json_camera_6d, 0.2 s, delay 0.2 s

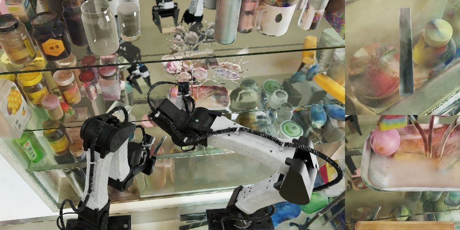R 32 -7 908, 4 -32 95, 100 1 -3, 61. L -90 160 1158, 36 -20 91, 90 35 -28, 52. Camera 1058, -1 -62 -78
{"right": {"position": [0.032, -0.007, 0.908], "rotation": [0.000, -0.949, -0.317, 0.999, 0.012, -0.034], "gripper": 0.061}, "left": {"position": [-0.090, 0.160, 1.158], "rotation": [0.260, -0.917, -0.303, 0.895, 0.346, -0.280], "gripper": 0.052}}

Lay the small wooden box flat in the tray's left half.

{"right": {"position": [0.018, -0.038, 0.931], "rotation": [0.010, -0.923, -0.384, 1.000, 0.000, 0.028], "gripper": 0.051}, "left": {"position": [-0.090, 0.160, 1.158], "rotation": [0.260, -0.917, -0.303, 0.895, 0.346, -0.280], "gripper": 0.050}}
